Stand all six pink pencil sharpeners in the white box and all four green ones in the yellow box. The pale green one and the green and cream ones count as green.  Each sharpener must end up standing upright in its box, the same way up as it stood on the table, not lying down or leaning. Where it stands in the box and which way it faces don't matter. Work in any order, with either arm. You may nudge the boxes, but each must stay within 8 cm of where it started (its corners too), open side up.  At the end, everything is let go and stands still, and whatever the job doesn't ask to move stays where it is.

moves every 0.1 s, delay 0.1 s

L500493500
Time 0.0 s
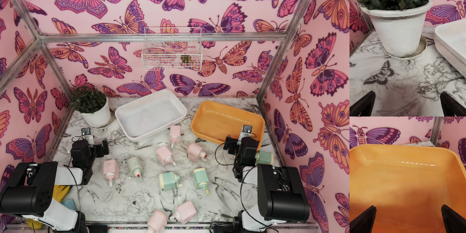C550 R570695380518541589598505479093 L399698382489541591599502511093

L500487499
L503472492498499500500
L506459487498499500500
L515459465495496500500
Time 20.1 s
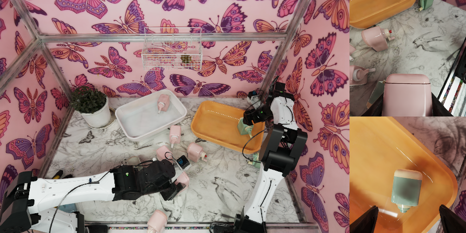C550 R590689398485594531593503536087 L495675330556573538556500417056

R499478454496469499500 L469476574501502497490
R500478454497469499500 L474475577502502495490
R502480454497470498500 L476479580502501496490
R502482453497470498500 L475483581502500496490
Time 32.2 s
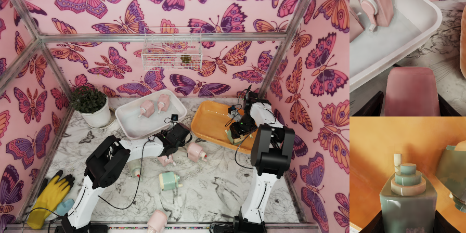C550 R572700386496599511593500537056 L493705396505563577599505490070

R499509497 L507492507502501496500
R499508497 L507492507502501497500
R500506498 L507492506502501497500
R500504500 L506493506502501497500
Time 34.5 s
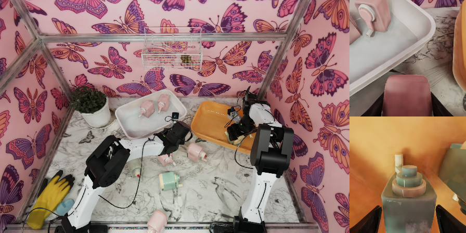C550 R572702385496599509593501537078 L495703397507562578599502489056

R500452498 L498442498
R491449493501496501500 L498425498500500500490
R482456484502492502500 L496416497
R458463469505480505500 L496426498
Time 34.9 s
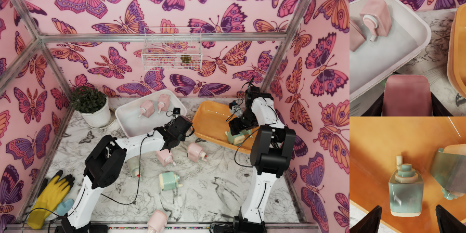C550 R572692386496599510593500538078 L496694398506564577599504488056

R438464461511469508500 L494442498502501499490
R421468454515461511500 L493460504501509499490
R414470457518457514500 L493470512501517498490
R412477458518456516500 L494467523503526496490
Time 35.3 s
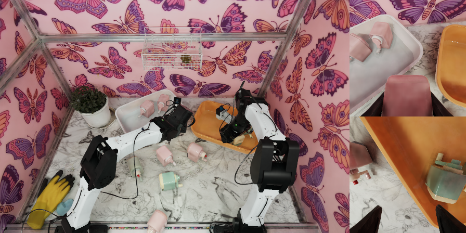C550 R550683370484598514575503567078 L496682400511565575598504482056

R412483458516456518500 L496461529505533494490
R412490454514456519500 L501459530507538493490
R412493452512457520500 L505460527508541492490
R412497451510457522500 L508462525509542492490
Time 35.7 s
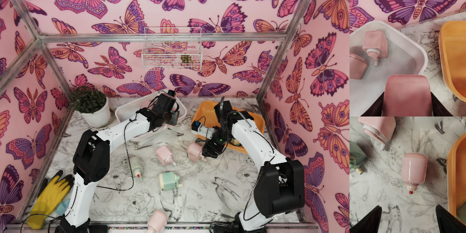C550 R523683355464593512537503593078 L490681411532567567590500456056

R412498450508458523500 L510466525509542492490
R421504453505462521500 L506481525507537494490
R428508455503465518500 L500501522502533498490
R450507469502476513500 L497511512499522501490
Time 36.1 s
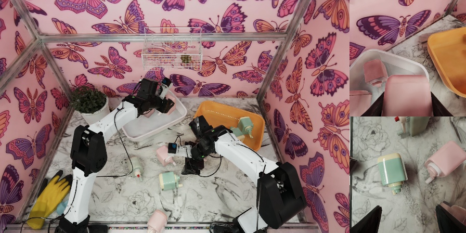C550 R500687340449586497501504600078 L488673422554560559574499433056

R468507481501484508500 L497510506498514502490
R485502493501492506500 L502502496499508501490
R492497498501496505500 L507491495501506499490
R494496498500497504500 L510487494502506498490
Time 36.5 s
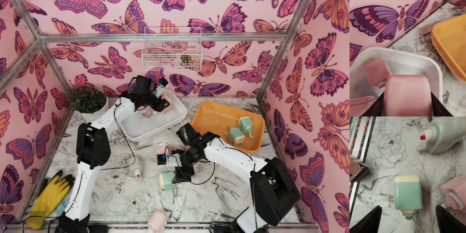C550 R491690335446583490485502599078 L483679427557564551567500426056

R495497497499497504500 L510486496502505497490
R495497496499497504500 L510486497503504497490
R495497496499497503500 L509488497502504497490
R496497497500498503500 L508491497502503498490
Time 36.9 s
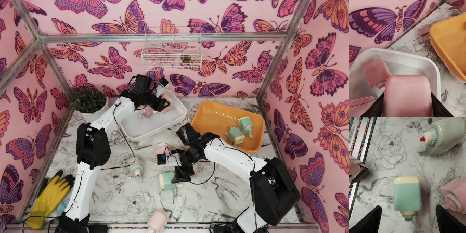C550 R490689335444582489484502599078 L484678426559563550565500424056

R498498498 L507492498502502498490
R499499499 L504493499
L502494500
L500494502
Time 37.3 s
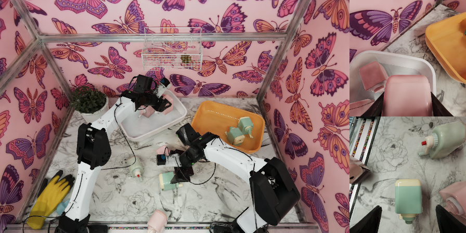C550 R490689334443581488482502598078 L486677425561563549563499423056

L499494502
L499495501
L499496501
L498496501
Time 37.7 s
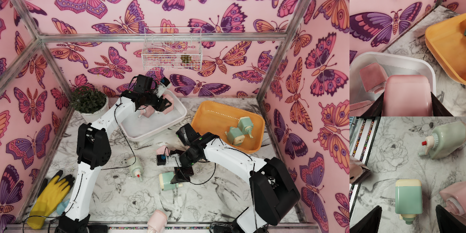C550 R490689334443581488482502598078 L486677425561562550563499423056

L498497500
L498498500
L498498500
L498498500
L498498500
L499498499
L499498499
L499498499
L499498500
L499497500
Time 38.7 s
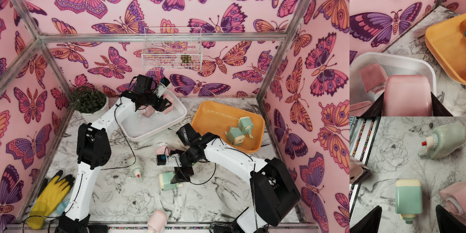C550 R490689334443581488482502598078 L486677425561562549563499423056

L499497500
L500497500
hold
hold
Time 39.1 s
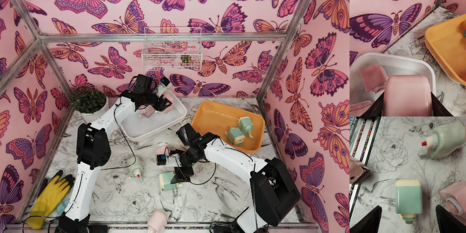C550 R490689334443581488482502598078 L486676425561561550563500423056

hold
hold
R496507500500500500510 L503509503
R492515500500500500510 L507518506
R487526500500500500505 L512534511
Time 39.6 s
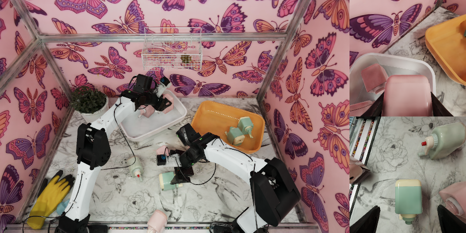C550 R489689334443581489482501598085 L486676425561561550564500423056

R484535500 L518550515500499500490
R485538501 L521567516
R488535502 L521580515496500501490
R491524504 L517575511496500501490
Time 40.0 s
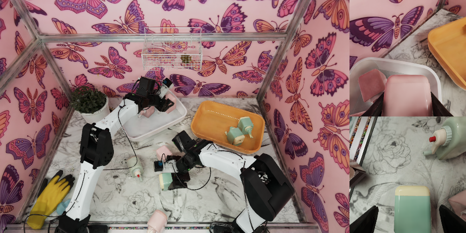C550 R486700332443581487481502598087 L491685429561559552564502423056

R493515504 L512562509496500501490
R495509504 L509542507
R497507503 L507529506
R498507501 L507521505
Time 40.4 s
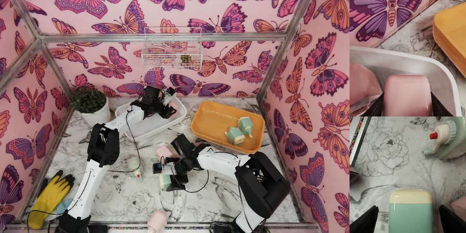C550 R485702333442580489482500598087 L492696430561561551564501423056

R499508500498501498500 L506520503
R500508500498501497500 L506522502
R500507500498500498500 L505523502
R500504500 L505524501
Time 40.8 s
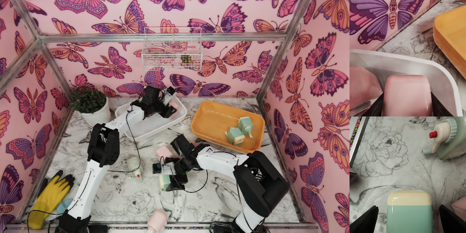C550 R485704333443581488482501598087 L493696431561560552564501423056

L504523500497500501490
L502517499
L501507500
L500498501
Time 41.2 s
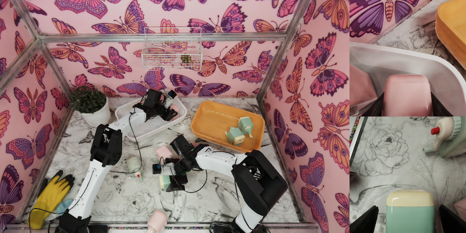C550 R485704333443581488482502598087 L494702431561562550564500423056

hold
hold
hold
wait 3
R499498501500500500460 L499501499500500500514
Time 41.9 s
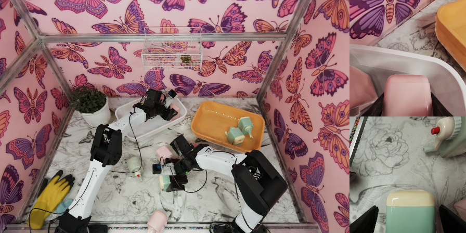C550 R485704333443581488482502598087 L494701431561561550564500423056

R499499501500500500460 L499501500500500500512
R500499500500500500460 L499501500500500500511
R500500500500500500460 L499502499
R500500500500500500460 L499502498
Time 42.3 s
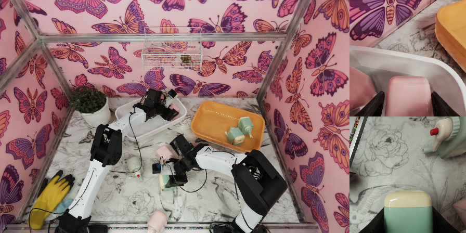C550 R484704333443581488482502598056 L494701432561561551564500423067

R500500500500500500460 L499503498
R500491499 L497495496
R501482499 L494487494
R503460500499501499490 L490471490
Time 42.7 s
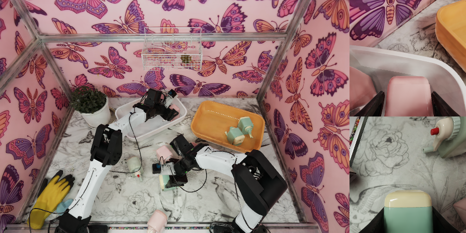C550 R485704332444582487482504598056 L494702431561561550564500423067

R504441502 L487453488499500500500
R517423517500508500490 L488445488
R532418530499514500490 L490446489
R551435550498522499490 L491460489500497500500
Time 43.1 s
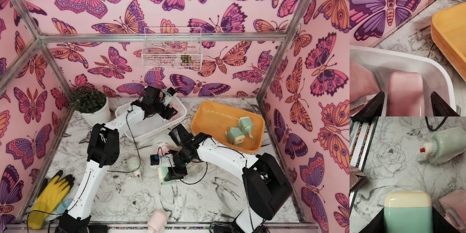C550 R486683339443582492488502599056 L493691429561561550564500423067

R561453560497526498490 L491475487499494501500
R564473565496528498490 L488479474499480502500
R561484570497528499490 L484478464499466502500
R559494575498529500490 L483468452502454501500
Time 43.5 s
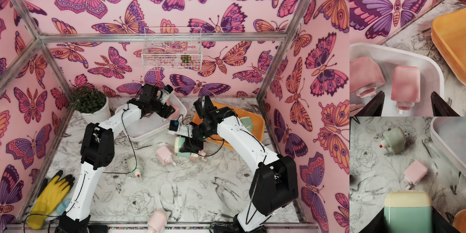C550 R504670359443582508516502599056 L488690423553565554572499430067

R559496579500530500490 L485457450507446500500
R560497582502532500490 L478460448509441500500
R560497585503533500490 L467471447507438501500
R562501587503534500490 L459487442504438502500
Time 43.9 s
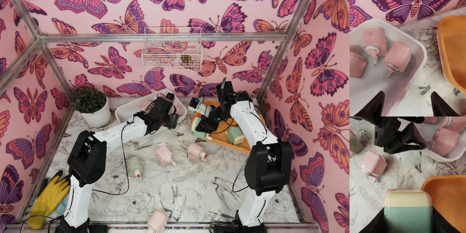C550 R526671387450583526550503587056 L490680402520565574596502472067

R563503589504534500490 L454499435502439505500
R562507584503533500490 L453503429501442506500
R560509579503532500490 L457501427502444506500
R544507557502524500490 L462513430500449506500
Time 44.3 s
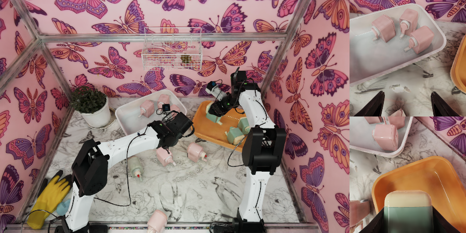C550 R543675410460583540573502569056 L486679384487566574598500518067

R530504538502517501490 L463525431495453508500
R516499518501510501490 L472528447493466506500
R508493509502505501490 L483522464493478502500
R506492506503503500490 L485510479494488502500
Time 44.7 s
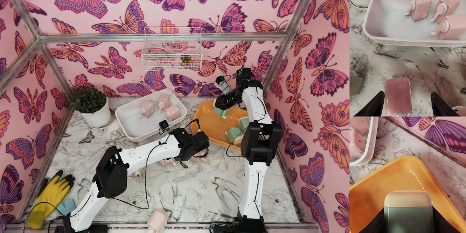C550 R552679421467583545583503556056 L485687366461570561583498556067

R505493505503503500490 L487503487495493503500
R505494505503503500490 L487501492496496506500
R505494505503502500490 L486502493496498508500
R504494505503502500490 L485503494496499509500
